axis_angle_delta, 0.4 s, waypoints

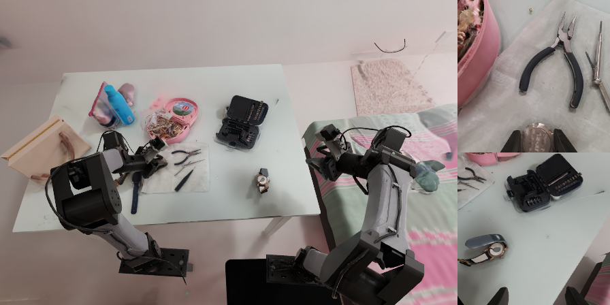R 308 -249 192, 51 56 -65, 74 -68 -1, 54. L 342 267 17, 44 -53 -72, -77 -63 0, 31. Camera -25 -6 827, 46 3 -89, 6 -100 0

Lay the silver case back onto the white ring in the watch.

right position: 0.0 0.0 0.0; gripper: 5.5
left position: 0.2 0.1 3.9; rotation: -0.04 0.91 0.42 0.7; gripper: 2.7
